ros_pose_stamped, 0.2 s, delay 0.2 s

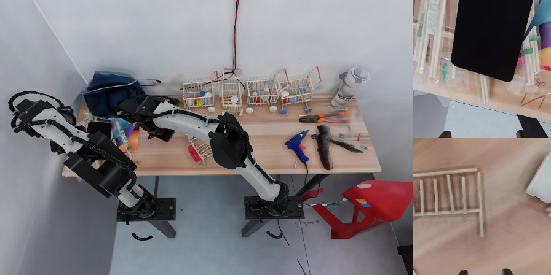R 268 166 102, 39 -8 -92, -48 -87 -13, 24. L 183 444 149, 18 4 -98, 26 -97 1, 46. Camera -193 18 894, 48 -1 -88, -1 -100 0
right_pose: {position: {x: 0.2684, y: 0.1657, z: 0.1023}, orientation: {x: -0.945, y: 0.257, z: -0.202, w: 0.013}}
right_gripper: {position: 0.0243}
left_pose: {position: {x: 0.1827, y: 0.4436, z: 0.1486}, orientation: {x: -0.987, y: -0.131, z: -0.094, w: 0.009}}
left_gripper: {position: 0.0465}

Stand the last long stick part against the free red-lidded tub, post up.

right_pose: {position: {x: 0.2826, y: 0.1719, z: 0.0749}, orientation: {x: -0.920, y: 0.235, z: -0.310, w: -0.044}}
right_gripper: {position: 0.0256}
left_pose: {position: {x: 0.1827, y: 0.4436, z: 0.1487}, orientation: {x: -0.987, y: -0.131, z: -0.095, w: 0.008}}
left_gripper: {position: 0.0476}
